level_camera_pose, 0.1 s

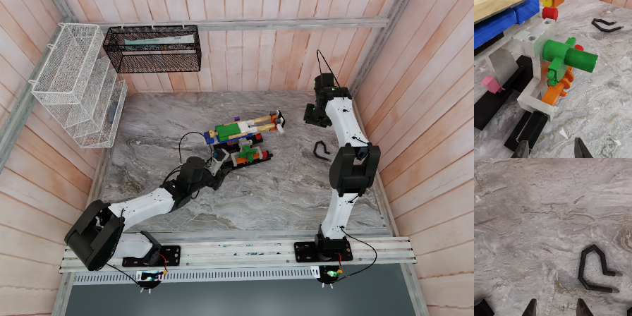R 295 810 616, 6 94 33, 96 4 -27, 31. L -51 836 431, 64 46 62, 69 1 -72, 35. Camera 966, -1 87 49, 100 1 0
R574703404506594533596504473031 L487709358564546562569501428035

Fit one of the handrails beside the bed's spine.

R580718392498600496593500464032 L488703362564527572575499434034
